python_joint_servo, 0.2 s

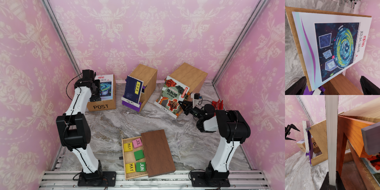R joints -2 113 38 76 -50 23, 429 -192 140, 67 74 -1, 69 -62 -37, 6. L joints 7 106 94 -43 1 -89, 480 363 187, 58 7 -81, 81 9 58, 90. Camera -122 61 885, 63 0 -77, 0 -100 0
right.servo_j([-0.036, 1.974, 0.659, 1.324, -0.877, 0.394])
right.gripper.move(0.006)
left.servo_j([0.129, 1.841, 1.638, -0.753, 0.011, -1.557])
left.gripper.move(0.090)

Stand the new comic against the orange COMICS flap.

right.servo_j([-0.046, 2.018, 0.669, 1.359, -0.895, 0.431])
right.gripper.move(0.000)
left.servo_j([0.127, 1.846, 1.628, -0.763, 0.007, -1.557])
left.gripper.move(0.091)
